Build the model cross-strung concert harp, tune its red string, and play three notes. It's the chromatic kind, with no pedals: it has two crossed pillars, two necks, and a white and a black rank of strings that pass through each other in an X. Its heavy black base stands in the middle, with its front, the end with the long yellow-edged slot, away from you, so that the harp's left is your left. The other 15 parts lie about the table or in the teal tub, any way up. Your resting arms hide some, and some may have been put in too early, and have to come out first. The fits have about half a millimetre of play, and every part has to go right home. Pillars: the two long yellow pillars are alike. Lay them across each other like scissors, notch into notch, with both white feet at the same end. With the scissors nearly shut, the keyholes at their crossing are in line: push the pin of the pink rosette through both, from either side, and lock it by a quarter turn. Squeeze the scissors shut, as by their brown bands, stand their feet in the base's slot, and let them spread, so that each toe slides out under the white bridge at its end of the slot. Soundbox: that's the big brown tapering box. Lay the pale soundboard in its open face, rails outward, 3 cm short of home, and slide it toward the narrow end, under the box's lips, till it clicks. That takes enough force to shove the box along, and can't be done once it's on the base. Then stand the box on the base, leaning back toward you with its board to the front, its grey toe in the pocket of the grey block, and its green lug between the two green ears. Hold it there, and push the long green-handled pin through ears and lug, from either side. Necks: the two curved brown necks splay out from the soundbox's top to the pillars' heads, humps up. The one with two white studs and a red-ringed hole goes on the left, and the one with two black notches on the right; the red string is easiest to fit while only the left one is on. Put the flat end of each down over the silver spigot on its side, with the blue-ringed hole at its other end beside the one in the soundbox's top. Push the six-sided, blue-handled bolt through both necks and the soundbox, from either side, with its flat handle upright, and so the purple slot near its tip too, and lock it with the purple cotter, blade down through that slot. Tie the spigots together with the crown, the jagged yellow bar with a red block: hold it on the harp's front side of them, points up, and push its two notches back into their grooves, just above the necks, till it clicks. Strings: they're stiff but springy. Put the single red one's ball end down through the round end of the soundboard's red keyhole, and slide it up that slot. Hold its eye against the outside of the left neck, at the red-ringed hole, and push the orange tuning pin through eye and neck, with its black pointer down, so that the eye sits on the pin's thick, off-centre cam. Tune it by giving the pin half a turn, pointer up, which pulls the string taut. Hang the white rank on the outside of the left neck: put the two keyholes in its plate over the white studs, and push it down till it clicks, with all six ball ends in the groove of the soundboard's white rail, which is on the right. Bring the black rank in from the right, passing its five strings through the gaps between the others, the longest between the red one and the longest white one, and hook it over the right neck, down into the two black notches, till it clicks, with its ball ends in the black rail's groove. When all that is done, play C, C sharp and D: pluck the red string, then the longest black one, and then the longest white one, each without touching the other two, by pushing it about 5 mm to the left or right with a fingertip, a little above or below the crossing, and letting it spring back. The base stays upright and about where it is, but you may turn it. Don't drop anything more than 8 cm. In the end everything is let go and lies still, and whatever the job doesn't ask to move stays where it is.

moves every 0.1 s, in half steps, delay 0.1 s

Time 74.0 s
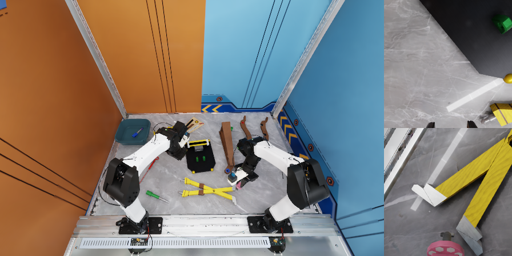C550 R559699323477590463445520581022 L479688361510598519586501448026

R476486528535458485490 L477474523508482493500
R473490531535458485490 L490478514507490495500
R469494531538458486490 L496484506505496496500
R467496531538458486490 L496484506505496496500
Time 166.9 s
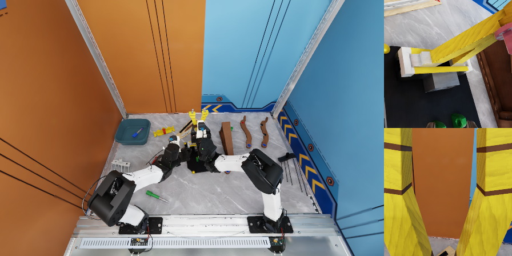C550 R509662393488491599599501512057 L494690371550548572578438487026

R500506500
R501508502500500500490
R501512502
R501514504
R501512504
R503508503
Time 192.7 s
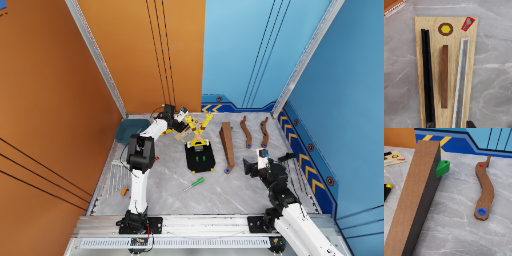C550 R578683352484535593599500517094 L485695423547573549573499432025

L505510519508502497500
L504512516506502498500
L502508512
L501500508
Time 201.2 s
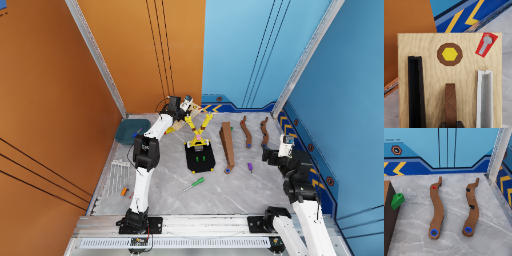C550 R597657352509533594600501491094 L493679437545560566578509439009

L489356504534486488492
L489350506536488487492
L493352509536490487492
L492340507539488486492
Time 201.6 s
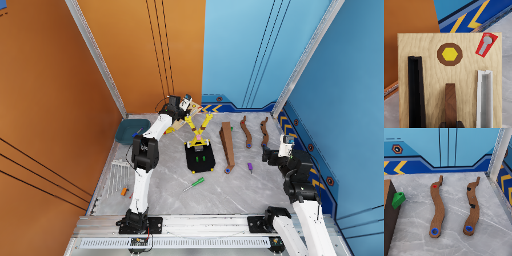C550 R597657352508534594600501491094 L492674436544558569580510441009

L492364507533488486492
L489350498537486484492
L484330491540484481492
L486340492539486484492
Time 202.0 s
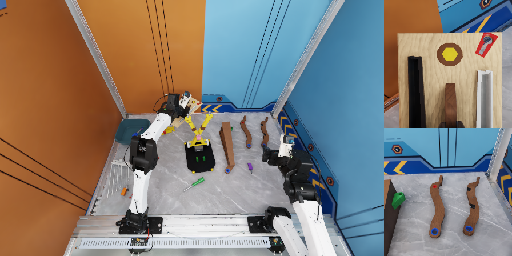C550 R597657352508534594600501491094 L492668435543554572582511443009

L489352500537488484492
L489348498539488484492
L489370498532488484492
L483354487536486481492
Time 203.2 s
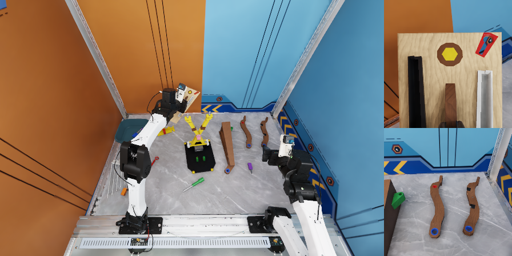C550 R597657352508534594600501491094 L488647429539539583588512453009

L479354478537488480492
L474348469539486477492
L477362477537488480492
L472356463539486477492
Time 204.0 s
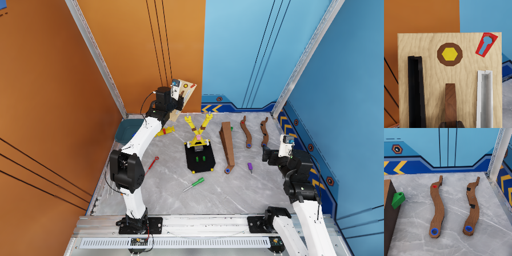C550 R597657352508534594600501491094 L484631422536526590592509461009

L480382473533490479492
L472376463534488477492
L464364449537486474492
L467368450536486476492
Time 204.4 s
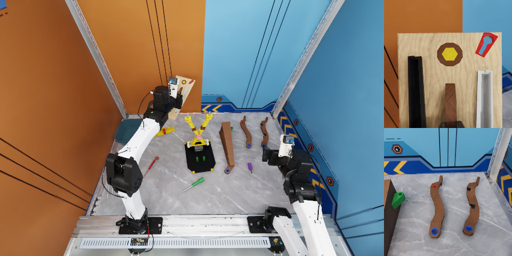C550 R597657352508534594600501491094 L482626419534521592593506464009

L464344441543486472492
L471358455540488475492
L474384465533490479492
L471382455534488477492
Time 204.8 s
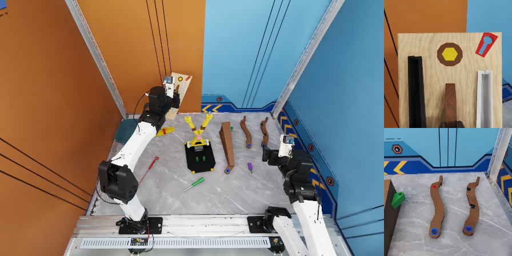C550 R597657352508534594600501491094 L479618413532513594595503468009

L465376438537488472492
L458358420542486468492
L462356431542488470492
L470368451540490475492
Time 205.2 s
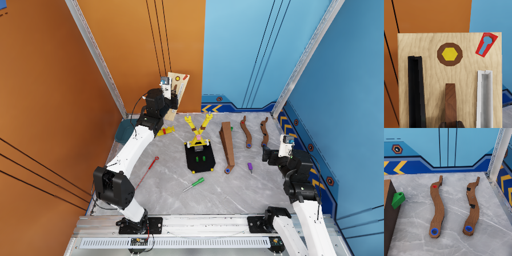C550 R597657352508534594600501491094 L477614408529509595596500471009

L476394468533492479492
L496420453526498478492
L509426426526504473492
L519422406528510471492
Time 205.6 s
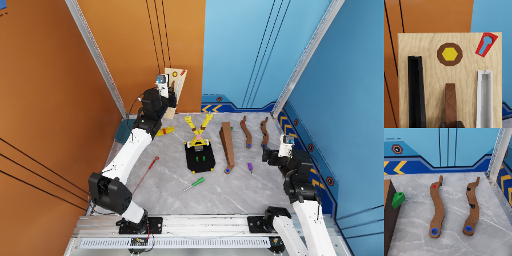C550 R597657352508534594600501491094 L476609404529503596596497471009

L530418406528514471492
L536422417526516473492
L546440428521518475492
L530448449518514479492
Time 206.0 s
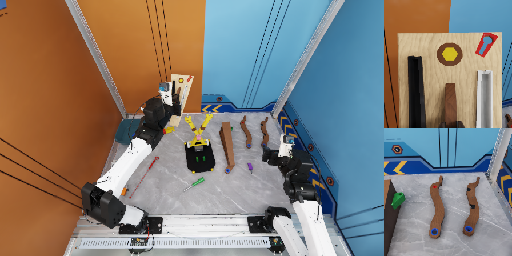C550 R597657352508534594600501491094 L484610393537500593593491463009

L532458452516514479492
L534460447514516480492
L546464434514522480492
L533450443516518479492
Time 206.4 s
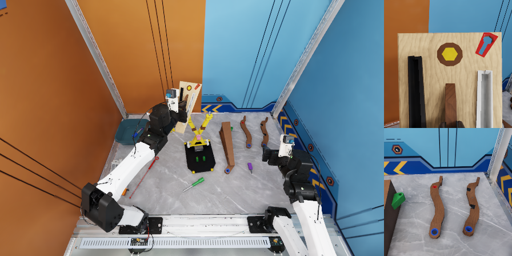C550 R597657352508534594600501491094 L492617388545504589589488455009

L528454447514516480492
L526460450512516481492
L537476444508520482492
L528464454510516481492
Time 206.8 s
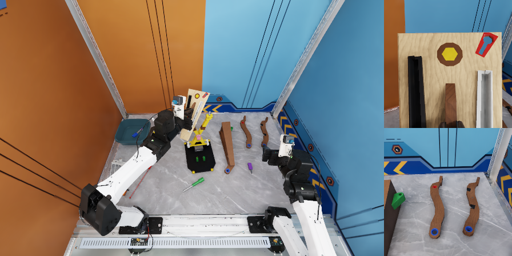C550 R597657352508534594600501491094 L500623382554509584584486447009

L527468456508516482492
L527474456506516483492
L533490450501520485492
L522474460505514485492
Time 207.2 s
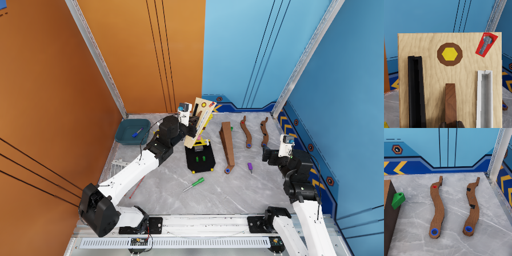C550 R597657352508534594600501491094 L506630376562515577578483440009

L521476458505514485492
L522484456502516487492
L530502447498520488492
L522486460502514487492
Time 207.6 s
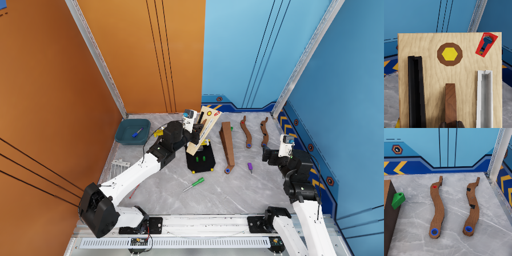C550 R597657352508534594600501491094 L511638371568520570573480435009

L519488459500514487492
L520488455497514486492
L525502446494518489492
L518490457498514488492
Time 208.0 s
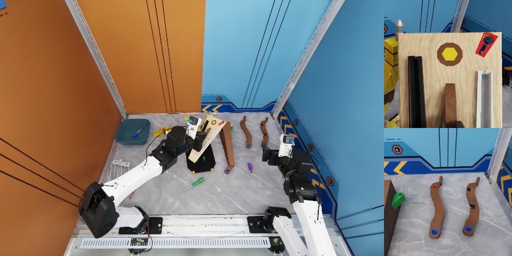C550 R597657352508534594600501491094 L516646365574527562568476430009

L518492455496514489492
L517496453496514489492
L522508443492518490492
L516494456496512489492
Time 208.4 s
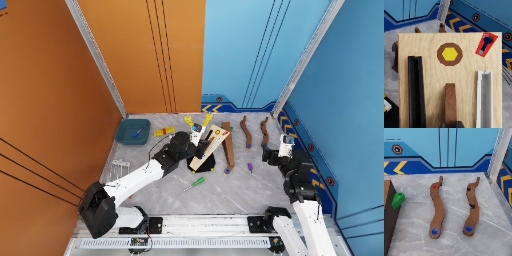C550 R597657352508534594600501491094 L520654358578534553562472427009

L514492457496512489492
L513496453494514489492
L516508443493518492492
L511496455495514491492
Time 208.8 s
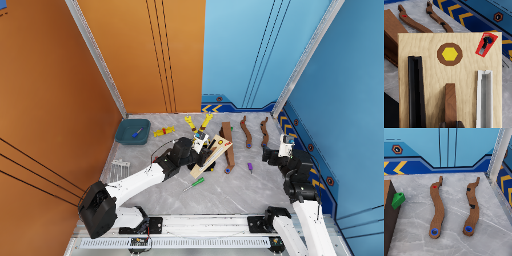C550 R597657352508534594600501491094 L522663350581540543557468424009

L510500456495514493492
L506504453496514495492
L507518444494518500492
L505506456497514497492
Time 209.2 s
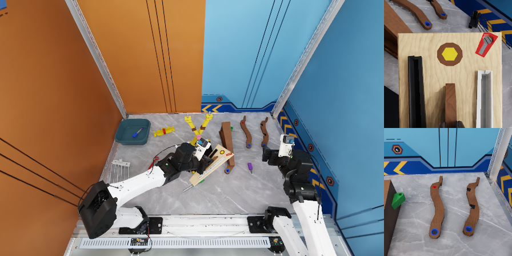C550 R597657352508534594600501491094 L523671342582547533552464422009

L504506458498516501492
L499514456501518504492
L499524449500520506492
L511538454507524512492
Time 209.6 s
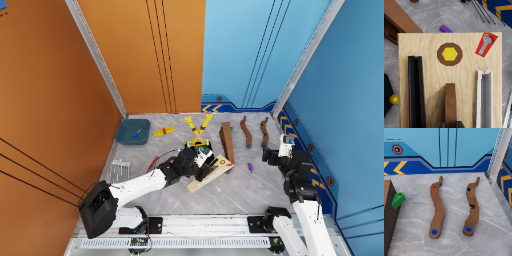C550 R597657352508534594600501491094 L523679335581554523548462421009

L524542461512526517492
L527524480514520510492
L546518498521516510492
L566504517530512506492
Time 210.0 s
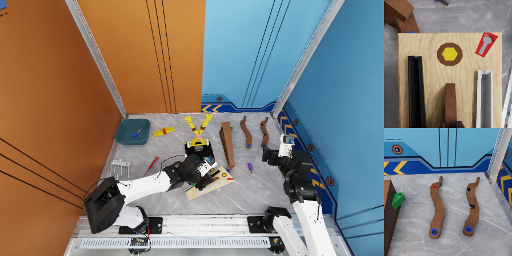C550 R597657352508534594600501491094 L525689327576564512541467415009

L582496526533512503492
L589496529537510502492
L593492532540508498492
L599492532541510496492
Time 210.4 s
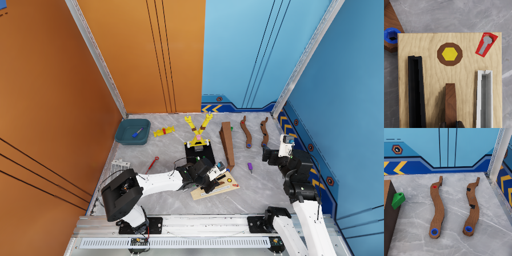C550 R597657352508534594600501491094 L534698325570571509535478409009

L601494527540510494492
L600494523538508493492
L585484522533506490492
L572486523527502486492
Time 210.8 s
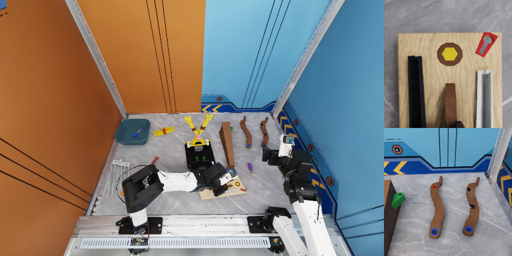C550 R597657352508534594600501491094 L546705324566575511527491404009

L558488526522500484492
L550482526519498482492
L541484524515496482492
L536478523515496482492
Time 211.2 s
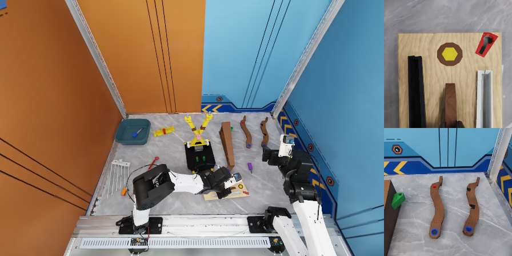C550 R597657352508534594600501491094 L550711324565575513524497403009

L531482521511494483492
L526486520510494486492
L521490518508494486492
L519494517509494488492
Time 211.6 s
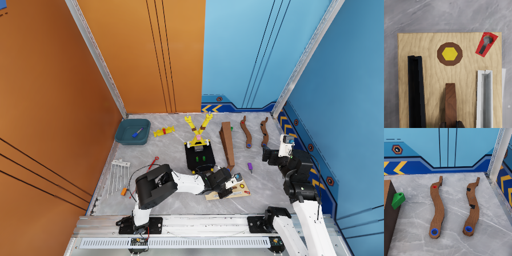C550 R597657352508534594600501491094 L552711325566573515523498403009

L514498516507494489492
L511502513505494492492
L509502512506496494492
L506502511504496494492
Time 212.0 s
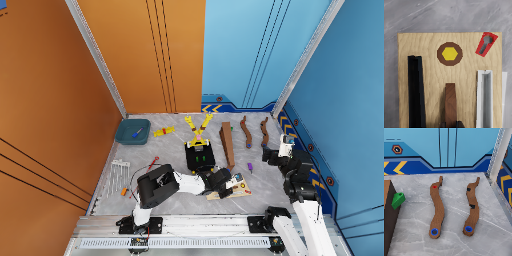C550 R597657352508534594600501491094 L553712325568572515523499403009

L506500511504494494492
L503500509503494497492
L503500509503494497492
L503500509503494497492
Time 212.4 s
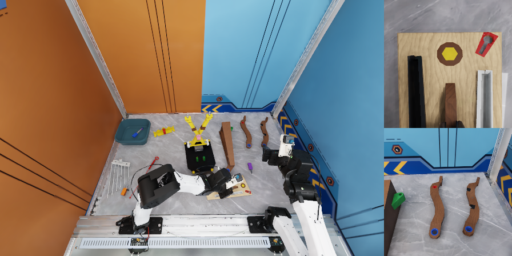C550 R597657352508534594600501491094 L553712325569571516523499403009

L503498509503494497492
L503498509503496497492
L505498507
L504498505
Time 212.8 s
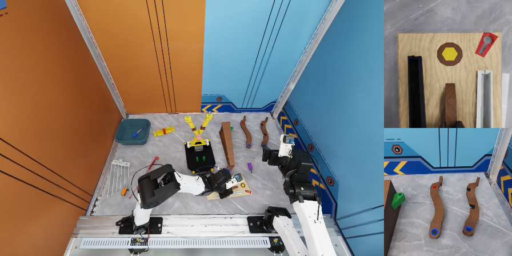C550 R597657352508534594600501491094 L553712326569571517524500403009

L504498505
hold
hold
L501498502499500498516
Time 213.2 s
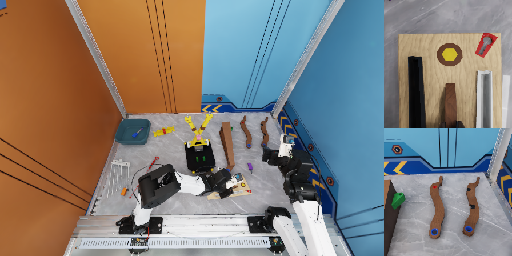C550 R597657352508534594600501491094 L553712326569570518525500403009

L501498502500500500516
L500498500500500500513
L500494500
L500494500
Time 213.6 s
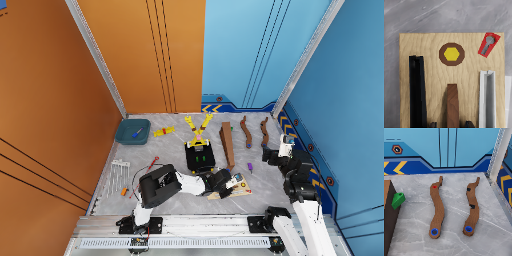C550 R597657352508534594600501491094 L554713327569570519525501403023

L499494498
L499494498
L499494498
L499496498
L499496498
L499496498
L500496500
L499496498
L499496498
L499496498
L500496500
L499496498
L499496498
L501496497
L502496499
L503496501
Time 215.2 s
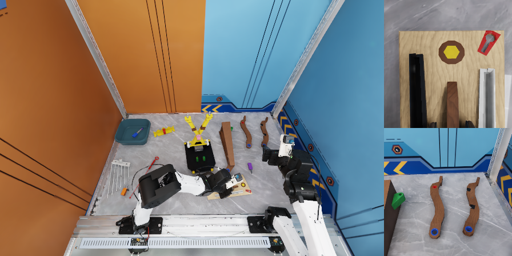C550 R597657352508534594600501491094 L553713326568570518525501403023

L503496501
R491508510491500503482 L485484495
R483516519479498508482 L466472489498502501500
R468520535467494510490 L455456487
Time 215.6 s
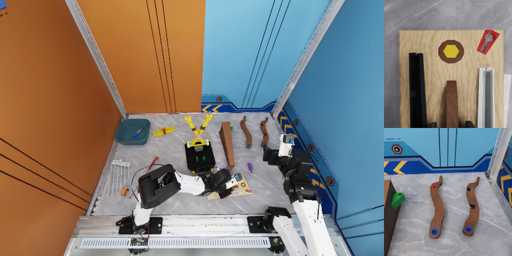C550 R597657353508535593600501491082 L552712326568571518525500403023

R456526544457492511500 L455450487501500497500
R447534547453492511500 L468470493
R444542544450492510500 L478498497
R463540520462498505500 L487516500
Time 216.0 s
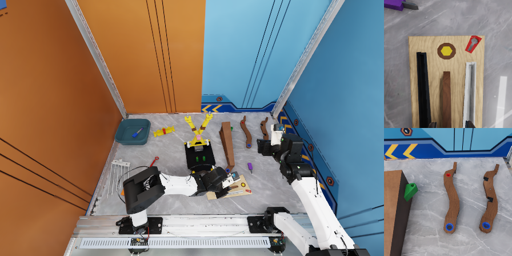C550 R589659363500552585600504498077 L548702324571568518525500403023

R461542516463498505500 L489522500
R457546518460498502500 L490518502
R459542517465498502500 L492518503
R453550517461498499500 L495514504
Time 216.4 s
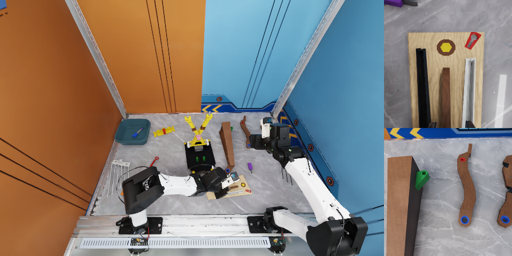C550 R582662370495565576600505501077 L547703323570569518525500403023

R451556511459498498500 L499508504
R454550513463498497500 L501506504
R451558511460498495500 L501506502
R450564503459498494500 L501506502
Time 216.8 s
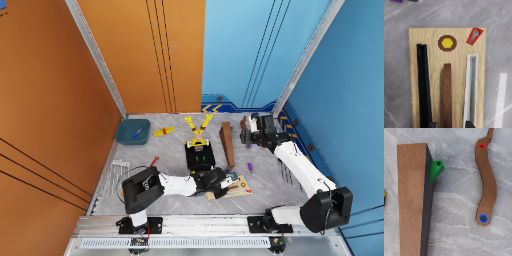C550 R573668376493576565600505504077 L546704323569570518525500403023

R450562503461498493500 L501504502
R454562497465498491500 L503502503
R466556489467498491500
R472548487471500491500
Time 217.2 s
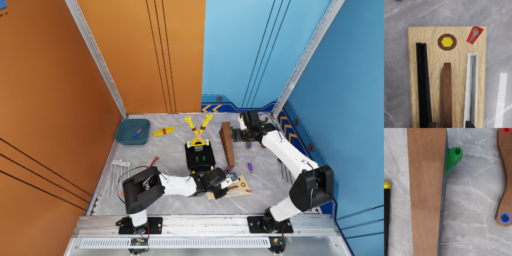C550 R564675381493584554600504507077 L546705323569570518525500403023

R477540485476500492500
R487536481478500493500 L501496502
R491532480480500492500
R492530479482500492500
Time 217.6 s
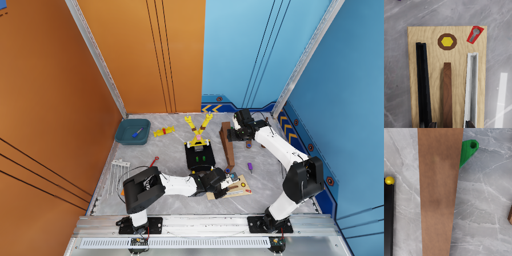C550 R560678383493587548600503509077 L546705323569570518525500403023

R491530480482500492500
R491532480482500492500
R493532481483500494500
R493530481483500494500
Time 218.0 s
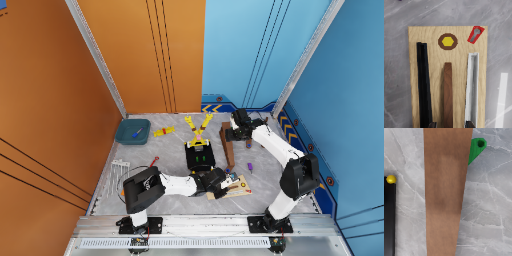C550 R558680383494589546600502510077 L546705324569570518525500403023

R496526478485500493500
R498522477485502493500
R501520474487502494500
R504520475487502494500
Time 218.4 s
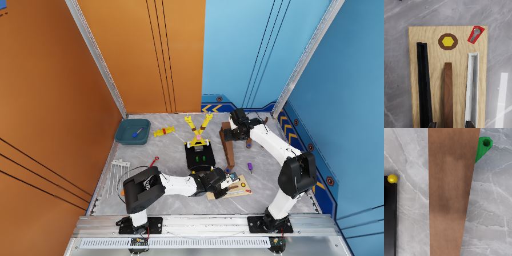C550 R556681384494589545599502510077 L546705324569570518525500403023

R506522475487502494500
R506522475487502494500
R504520477487502494500
R504518482490500495500
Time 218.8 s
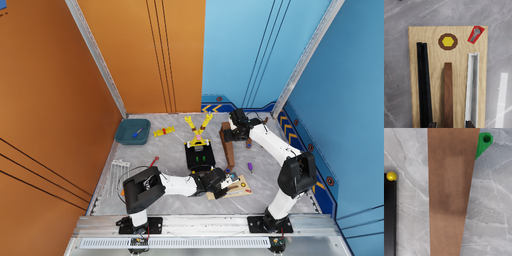C550 R556681383495590543600501510077 L546705324569570518525500403023

R504514488492500496500
R502506495
hold
hold
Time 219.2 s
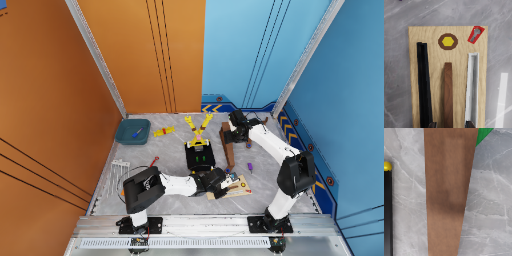C550 R557683381497592539600500509077 L546705324569570518525500403023

hold
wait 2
R497516516503500501500
R494532530507500502500
R492548537507500502500
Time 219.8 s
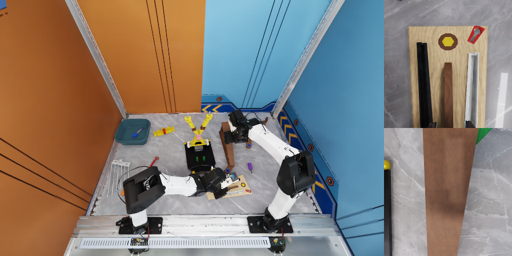C550 R557684381497592539600500509077 L546705324569570518525500403023

R494560536
R498558530503500501500
R500550528
R498536524
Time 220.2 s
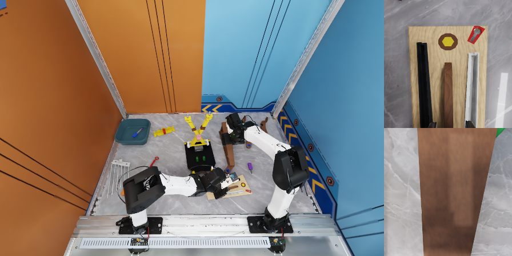C550 R555693385497592538600499509077 L546705324569570518525500403023

R501528521
R503526520
R503526520
R504528518
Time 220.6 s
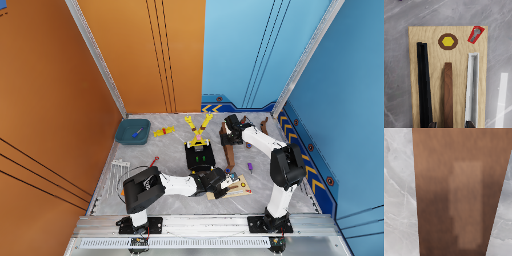C550 R555697387497592539600500509077 L546705324569570518525500403023

R503526514
R504522511
R504522511
R505522509
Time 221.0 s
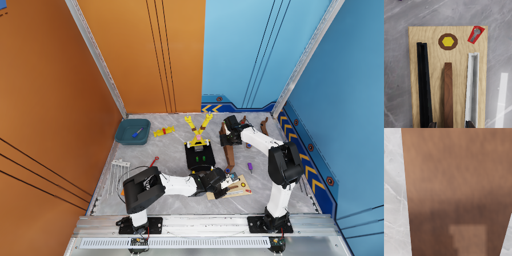C550 R555701388497592540600500509077 L546705324569570518525500403023

R507524508500498500500
R506520506
R505514507
R504508505
